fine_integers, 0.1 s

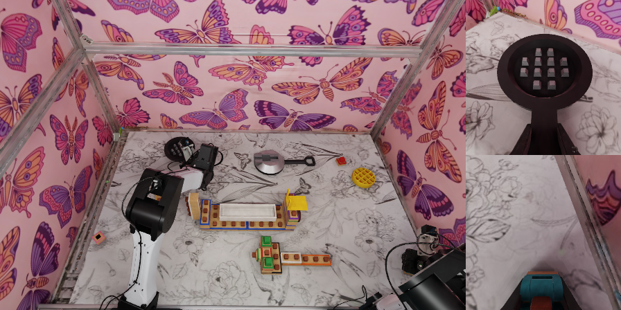R 179 -505 15, 52 -17 -84, -31 -95 1, 31. L 533 236 48, 71 44 -56, 52 -85 -1, 25. Camera -116 71 879, 64 -1 -77, 0 -100 1
17935,-50550,1527,28888,-4513,8598,3109,53341,23600,4785,-24667,-6841,-13125,2499

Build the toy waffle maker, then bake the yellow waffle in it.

18099,-49785,3051,28921,-4418,8699,1628,53340,23602,4786,-24665,-6842,-13125,763
